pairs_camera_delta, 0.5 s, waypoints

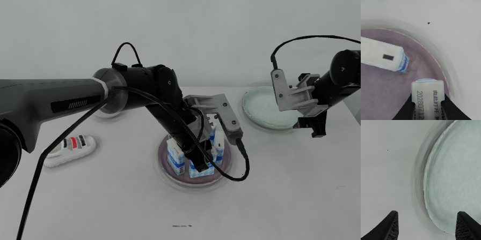R 283 -10 628, -3 35 94, -5 -94 35, 46. L 52 74 547, 44 58 69, 20 68 -70, 16. Camera 527, 0 -71 -70

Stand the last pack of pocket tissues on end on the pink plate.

R: position x=+0 y=+0 z=+0 grip=-1 | L: position x=-3 y=+7 z=+16 rotation rx=+0.3 ry=+0.1 rz=-0.3 grip=-16
